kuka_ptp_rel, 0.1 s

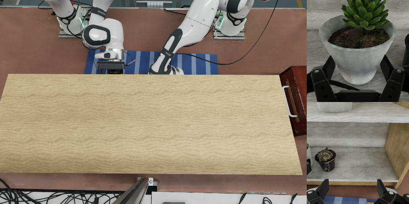R joints 111 65 -83 -131 -45 196 114, 567 -164 192, 88 0 -48, 0 -100 1, 88. L joints -51 58 16 -79 108 144 -144, 725 59 96, 96 0 -29, 0 -100 0, 75. Camera 880 27 1034, -32 -1 -95, -1 100 -1

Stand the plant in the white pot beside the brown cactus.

R: GRIP(88.4)
L: PTP_REL {A1 -0.04, A2 -0.02, A3 0.10, A4 0.01, A5 -0.16, A6 0.13, A7 -0.01}
L: GRIP(88.2)
